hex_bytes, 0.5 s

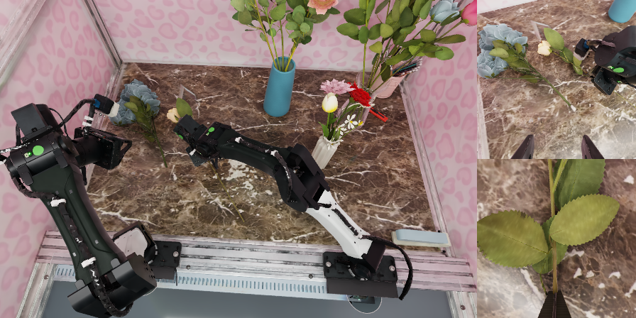R -119 838 454, -19 91 38, 85 -4 52, 2. L -285 592 351, 29 72 64, 92 -1 -40, 42. Camera 871, 0 89 46, 100 0 0

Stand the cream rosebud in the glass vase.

92C7F4672775942862FFF8008008008008008008BC
